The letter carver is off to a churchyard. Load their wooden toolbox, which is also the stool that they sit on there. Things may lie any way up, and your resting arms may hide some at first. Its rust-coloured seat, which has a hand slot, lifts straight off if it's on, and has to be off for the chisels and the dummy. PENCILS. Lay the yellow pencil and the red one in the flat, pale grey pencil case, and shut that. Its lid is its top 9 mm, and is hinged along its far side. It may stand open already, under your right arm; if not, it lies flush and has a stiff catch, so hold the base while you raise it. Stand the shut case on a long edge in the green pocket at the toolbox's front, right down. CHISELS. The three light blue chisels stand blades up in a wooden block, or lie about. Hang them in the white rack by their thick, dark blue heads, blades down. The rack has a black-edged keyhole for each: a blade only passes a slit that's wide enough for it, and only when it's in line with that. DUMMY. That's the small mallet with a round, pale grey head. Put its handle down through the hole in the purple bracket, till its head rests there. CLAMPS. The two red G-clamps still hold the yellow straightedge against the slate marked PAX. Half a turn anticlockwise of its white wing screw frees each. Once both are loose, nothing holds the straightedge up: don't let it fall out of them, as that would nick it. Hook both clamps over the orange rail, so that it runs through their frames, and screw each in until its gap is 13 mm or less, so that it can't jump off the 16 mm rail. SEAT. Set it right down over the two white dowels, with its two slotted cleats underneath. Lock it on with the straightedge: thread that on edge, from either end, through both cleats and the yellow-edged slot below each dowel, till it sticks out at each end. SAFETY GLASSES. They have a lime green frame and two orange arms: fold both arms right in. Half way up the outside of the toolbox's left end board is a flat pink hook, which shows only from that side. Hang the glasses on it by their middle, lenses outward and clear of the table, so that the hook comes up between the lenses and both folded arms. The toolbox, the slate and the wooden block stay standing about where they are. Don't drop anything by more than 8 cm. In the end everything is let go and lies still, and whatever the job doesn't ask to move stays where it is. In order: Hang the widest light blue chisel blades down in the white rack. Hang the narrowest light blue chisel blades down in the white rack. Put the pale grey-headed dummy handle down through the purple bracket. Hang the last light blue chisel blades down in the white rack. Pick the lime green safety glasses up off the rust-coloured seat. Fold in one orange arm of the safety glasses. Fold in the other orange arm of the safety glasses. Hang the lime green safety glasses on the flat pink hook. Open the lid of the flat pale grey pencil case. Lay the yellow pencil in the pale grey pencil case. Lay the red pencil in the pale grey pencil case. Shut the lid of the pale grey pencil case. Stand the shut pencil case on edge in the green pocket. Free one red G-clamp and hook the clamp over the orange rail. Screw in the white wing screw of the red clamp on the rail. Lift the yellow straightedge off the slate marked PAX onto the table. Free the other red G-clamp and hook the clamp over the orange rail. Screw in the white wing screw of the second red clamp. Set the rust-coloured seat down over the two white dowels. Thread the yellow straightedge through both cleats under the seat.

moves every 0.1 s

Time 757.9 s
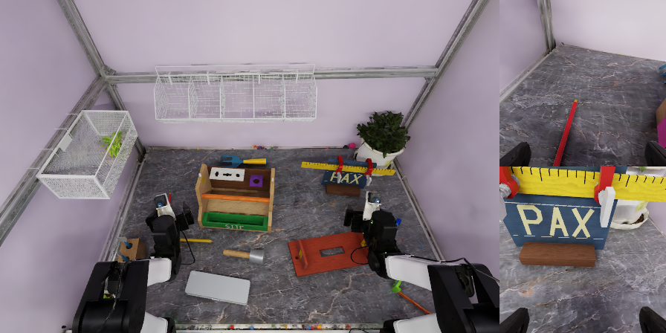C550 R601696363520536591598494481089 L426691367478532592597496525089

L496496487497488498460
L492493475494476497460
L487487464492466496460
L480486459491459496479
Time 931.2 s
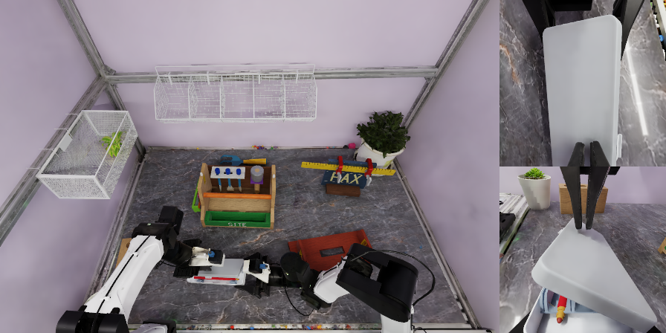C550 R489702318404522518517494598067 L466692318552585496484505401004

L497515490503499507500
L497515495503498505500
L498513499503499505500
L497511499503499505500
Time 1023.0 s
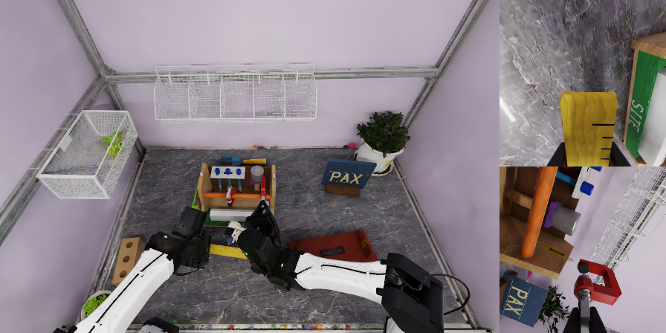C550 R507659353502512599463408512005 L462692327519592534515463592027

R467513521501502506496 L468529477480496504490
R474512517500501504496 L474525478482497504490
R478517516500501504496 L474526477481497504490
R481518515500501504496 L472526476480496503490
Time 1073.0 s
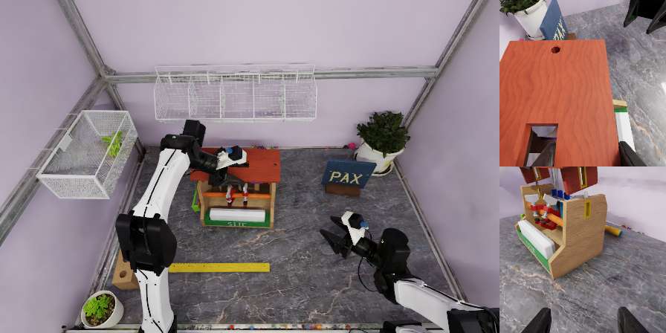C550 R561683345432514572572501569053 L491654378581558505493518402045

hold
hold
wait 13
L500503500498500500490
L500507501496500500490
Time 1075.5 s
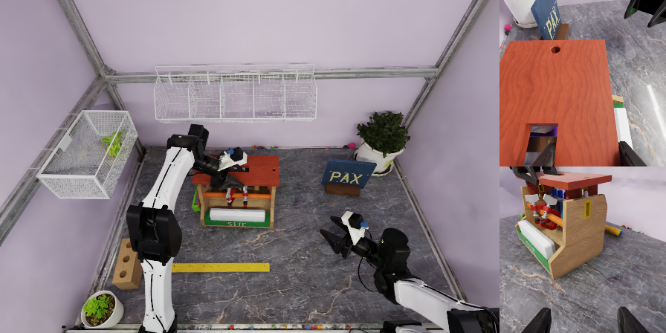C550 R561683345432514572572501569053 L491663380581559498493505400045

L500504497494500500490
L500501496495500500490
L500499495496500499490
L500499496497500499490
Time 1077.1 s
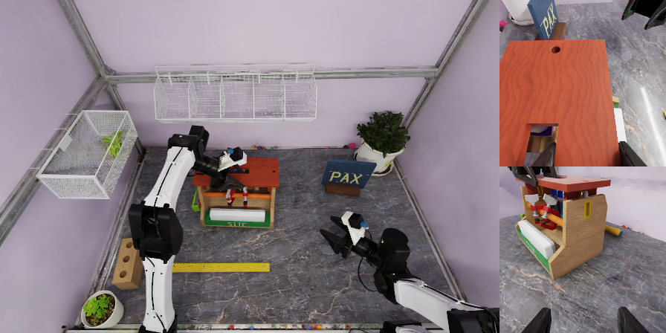C550 R561683345432514572572501569053 L491665379581559495494500400045

L501511499
L501510500
L501509500
L501509500
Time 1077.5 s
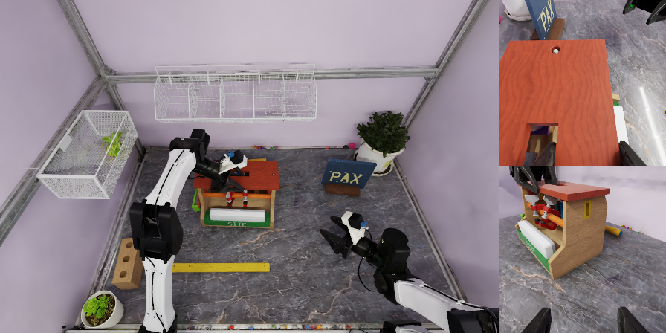C550 R561683345432514572572501569053 L491668380581559494493499400045

L501505500
L501504499
L501503499
L501503499
L501503499
L501503499
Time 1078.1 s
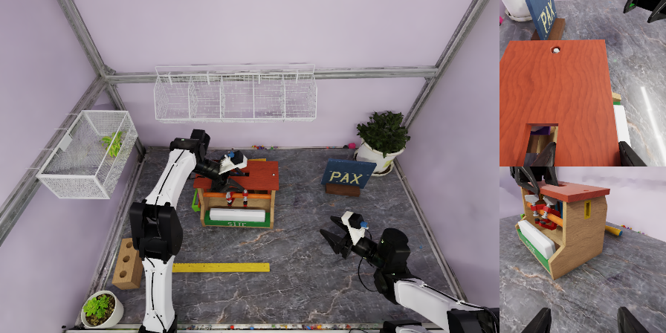C550 R561683345432514572572501569053 L491668380581559495493500400045

L501503499
L501503499
L501503499
L501503499
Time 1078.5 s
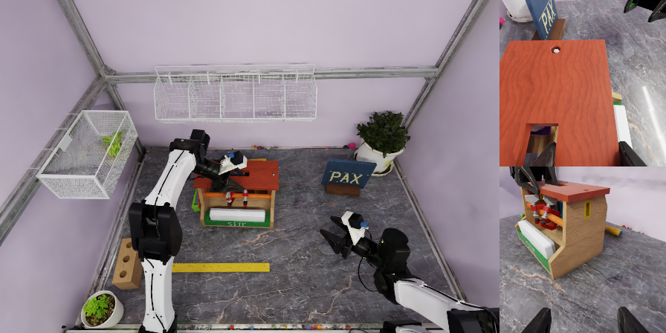C550 R561683345432514572572501569053 L491668380581559495493501400045

L501503499
L500503499
L500503499
L500503499
L500503499
R482509491496493489500 L500502499499500501514
R463518483491485478500 L499502500499500501508
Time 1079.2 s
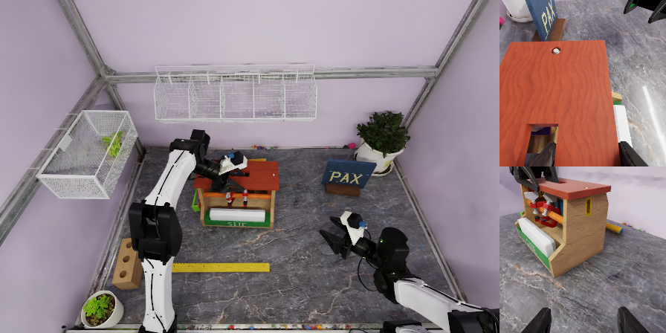C550 R559683345430518569570500571053 L492669380581559495493502400050

R449525475488479468500 L497495500499499501505
R448535472485478462500 L492489501
R454550468482480458500 L486476503499497501500
R459557466481481456500 L481465504499495501500
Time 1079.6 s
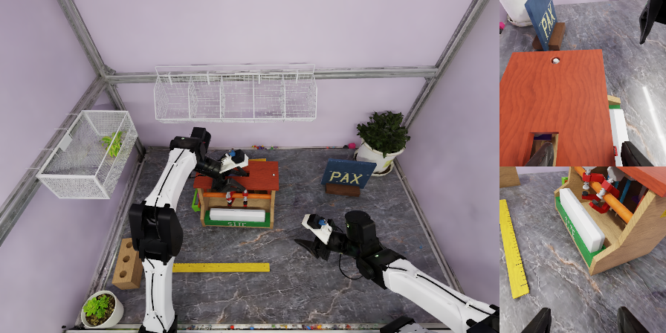C550 R537685340425546547547489587053 L492664380581558496493504400052

R462556465482481455500 L467472515498482501500
R464550466483480455500 L452485524494469500500
R465544467485479456500 L453495525493467500500
R467541466485479456500 L460487528500471501500
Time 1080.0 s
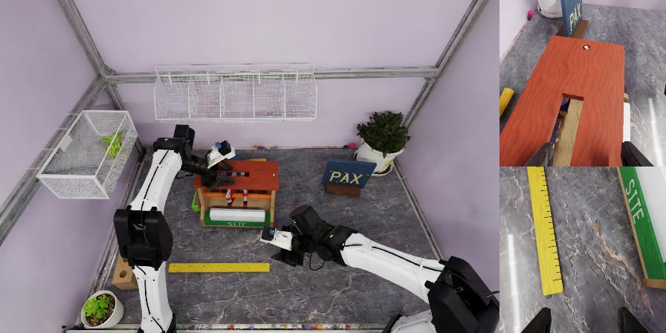C550 R517696333442579521521490597053 L481661384581558510515496401052

R481535469488483463500 L476483523504481502500
R495528473490487470500 L486487516504489503500
R511519480492493480500 L489493511502493504500
R515512487495496487500 L490495507502494504500
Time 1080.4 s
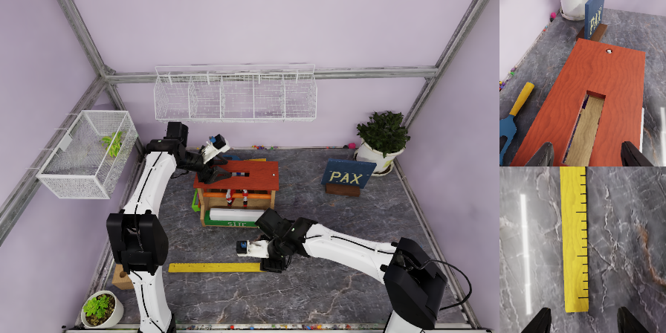C550 R509702328461592508507495600053 L478659387580557519524498403052

R513508491496497492500 L490495506502495504500
R510506493497498494500 L490495505502495504500
R507505495498498495500 L492495503502497503500
R506504495498498496500 L494494502502498502500
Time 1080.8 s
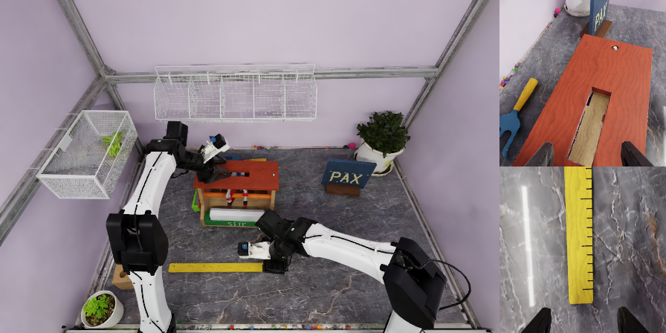C550 R511703327465593506506496600053 L478659388578559521527499404052

R504504497498498497500 L495494501
R503503498 L496494501
R501502499 L498495501
L499497500
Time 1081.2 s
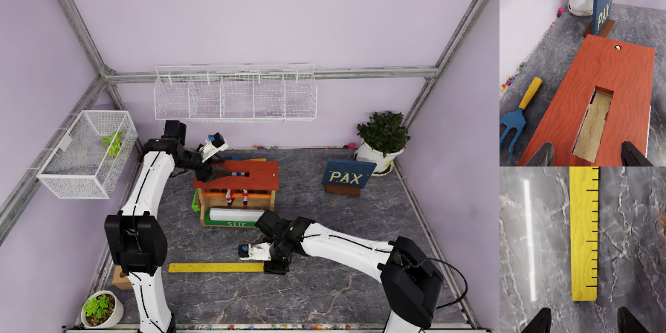C550 R512704326467594504505497600053 L476658388577559523528500404052

L500499500
L501500499
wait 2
R499503500
R499506500
R498507500
R498509500
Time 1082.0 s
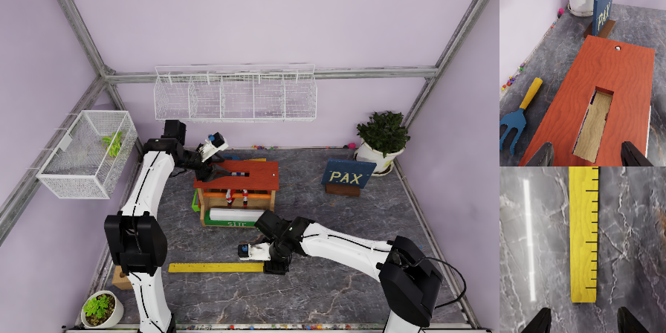C550 R512705326467594504504497600053 L476658388577559523528501404052

R499510499
R500510499
R501512498
R502514497
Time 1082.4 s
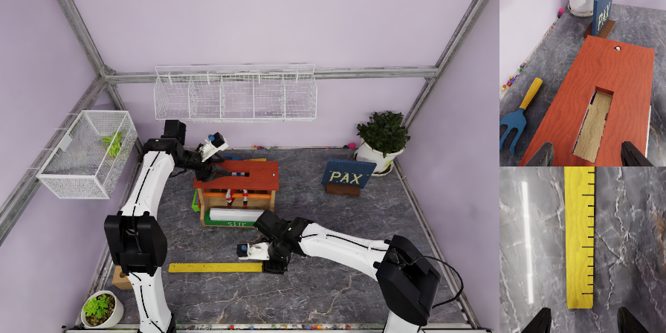C550 R511706327466594505504496600053 L476658388577559523528501404052

R503515496
R503515497
R503515497
R503514497
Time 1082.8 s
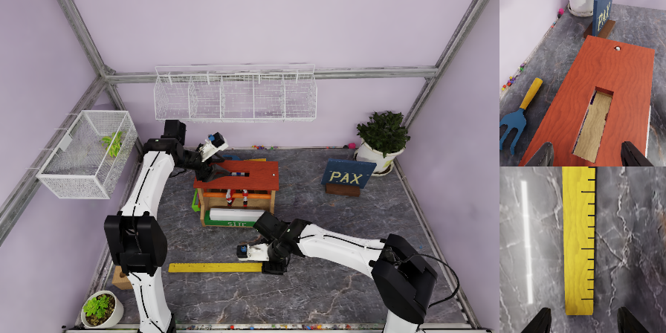C550 R511708327466594505504496600053 L476657388577559523528501404052

R503515496
R502515496
R503513496
R503512496
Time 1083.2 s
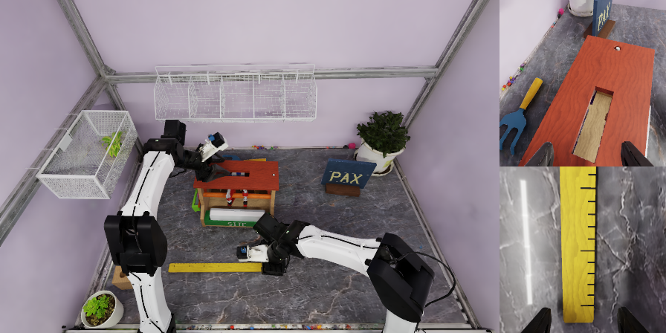C550 R510710328466594505504496600053 L476657388577559523528501404052

R504511496
R503512496
R504513496
R504512495
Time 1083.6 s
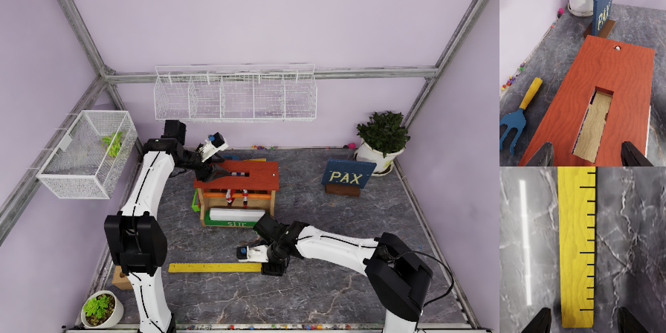C550 R510712328466594505504496600053 L476658388577559523528501404052

R504510495
R504508495
R504507496
R504507495
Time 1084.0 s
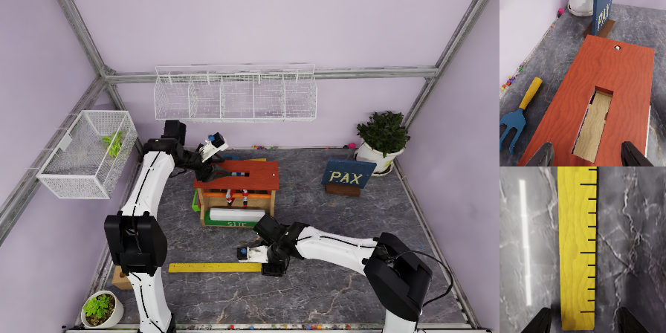C550 R511713327466594505504496600053 L476658388577559523528500404052

R504506496
R502504497
hold
hold
